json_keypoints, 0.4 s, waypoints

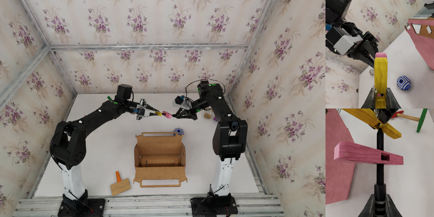R 381 -149 210, -2 77 -64, 100 6 4, 15. L 369 -37 250, -12 -97 -20, -70 23 -68, 15. Camera -141 -57 885, 65 -1 -76, -1 -100 1
{"right": {"points": [382.8, -241.5, 286.8, 362.8, -150.3, 209.3, 398.2, -148.2, 210.8]}, "left": {"points": [383.0, 79.2, 274.0, 356.7, -33.4, 237.5, 381.3, -41.4, 261.7]}}

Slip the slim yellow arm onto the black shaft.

{"right": {"points": [382.3, -240.5, 287.1, 370.8, -149.9, 208.6, 390.7, -148.9, 209.4]}, "left": {"points": [387.5, 57.7, 264.4, 367.5, -56.7, 232.6, 381.5, -61.2, 246.2]}}
